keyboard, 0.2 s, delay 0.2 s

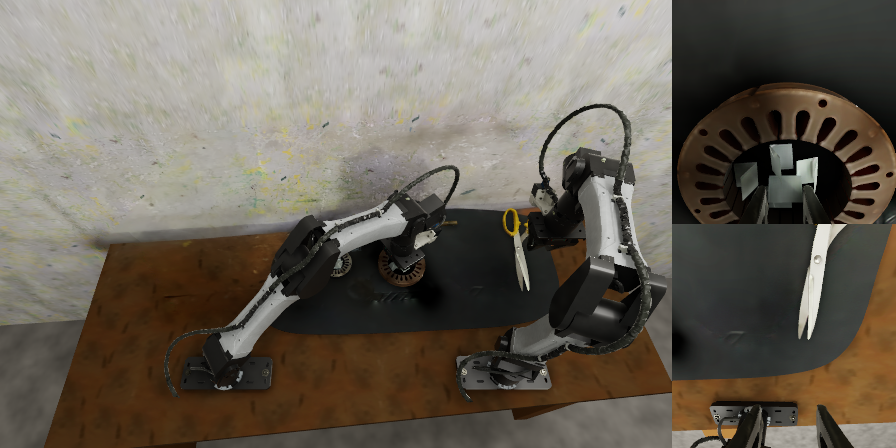R 438 752 430, -1 100 0, 100 1 0, 37. L 152 903 472, 7 100 4, 53 0 -85, 25. Camera 929, -1 84 55, 100 2 0

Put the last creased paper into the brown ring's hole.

L> r13 z10
